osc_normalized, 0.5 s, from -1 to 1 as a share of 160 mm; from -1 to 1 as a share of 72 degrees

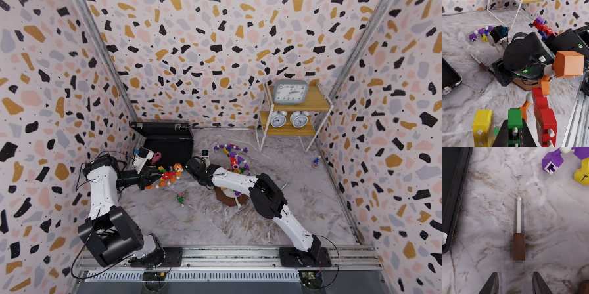R 394 123 54, 70 1 -71, 1 -100 -1, 30. L 255 288 240, 42 -79 -44, -72 -59 38, 11. Camera -129 62 879, 64 -2 -77, 0 -100 2

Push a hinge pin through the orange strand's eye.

[-0.010, -0.007, -0.010, -0.003, -0.002, -0.001, 0.35, 0.000, 0.000, 0.000, 0.000, 0.000, 0.000, 1.00]
